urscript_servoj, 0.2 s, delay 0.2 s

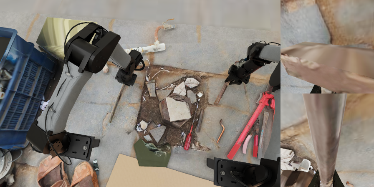R joints -12 179 127 -49 -10 10, 430 -367 66, -16 22 -96, -40 -91 -14, 21. L joints -23 162 85 -16 -11 -12, 354 195 71, 3 20 -98, -20 -96 -20, 21. Camera 59 1 887, 28 12 -95, 16 -98 -8
servoj([-0.2033, 3.1231, 2.2095, -0.8599, -0.1800, 0.1750]) # right
rq_move(197) # right
servoj([-0.4044, 2.8268, 1.4826, -0.2809, -0.2000, -0.2015]) # left
rq_move(198) # left

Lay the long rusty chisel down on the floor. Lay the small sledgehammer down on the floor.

servoj([-0.2187, 3.3046, 2.4153, -0.8994, -0.0397, 0.2040]) # right
rq_move(255) # right
servoj([-0.3991, 2.9875, 1.5774, -0.2994, -0.3123, -0.2133]) # left
rq_move(255) # left
